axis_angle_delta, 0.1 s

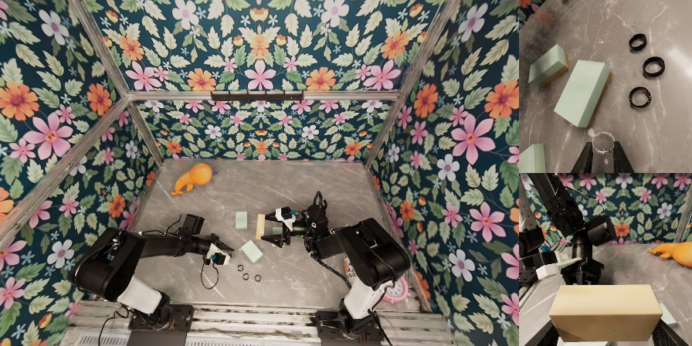R 261 -34 155, 4 100 -5, 100 -4 -2, 76. L 211 102 37, 4 -82 -56, -80 31 -51, 19. Camera -103 -46 853, 67 5 -74, 4 -100 -3

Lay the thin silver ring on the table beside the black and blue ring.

right position: 0.0 0.0 0.0; rotation: -0.28 0.43 -0.86 0.1; gripper: 7.4
left position: -1.2 0.0 -1.5; rotation: 0.23 0.97 0.00 3.4; gripper: 1.5
